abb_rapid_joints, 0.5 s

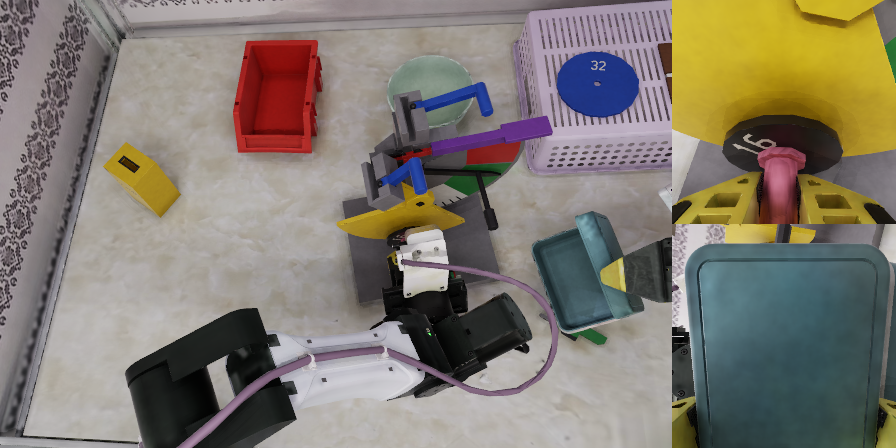R joints -11 85 57 -72 -62 -30, 236 -200 171, 8 88 -47, 28 -47 -83, 77. L joints -66 110 58 -13 -63 -61, 295 30 81, 89 21 -40, 22 -98 -1, 15. Camera -2 15 853, 40 14 -91, 6 -99 -13
T_ROB_R: MoveAbsJ [-10.8,84.6,56.7,-72.1,-61.6,-30.5], vmax, fine, tool0;
T_ROB_R: g_MoveTo 77.4;
T_ROB_L: MoveAbsJ [-65.5,109.7,58.3,-12.9,-63.1,-61.3], vmax, fine, tool0;
T_ROB_L: g_MoveTo 15.4;

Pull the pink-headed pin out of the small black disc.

T_ROB_R: g_MoveTo 66.4;
T_ROB_L: MoveAbsJ [-63.7,98.0,48.9,-12.4,-61.9,-56.2], vmax, fine, tool0;
T_ROB_L: g_MoveTo 0.0;
